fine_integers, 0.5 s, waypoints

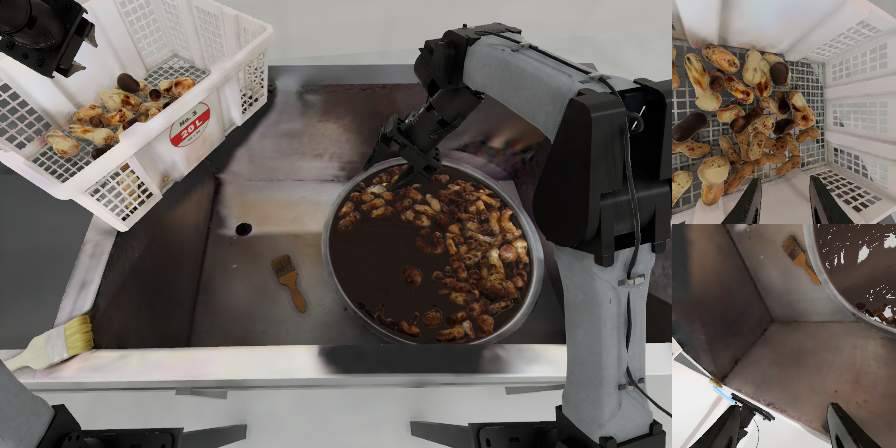R 415 -97 50, -23 57 -79, -37 -80 -47, 59. L 537 362 198, 57 7 -82, 72 -51 47, 35. Camera 56 -4 552, 47 -2 -88, -2 -100 1
41531,-9693,5008,-25122,4009,4449,5900,53729,36163,19846,24063,13994,8127,3470

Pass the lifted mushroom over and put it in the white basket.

41528,-9692,5011,-25122,4007,4449,5982,52889,35992,20437,24027,14012,8022,3580
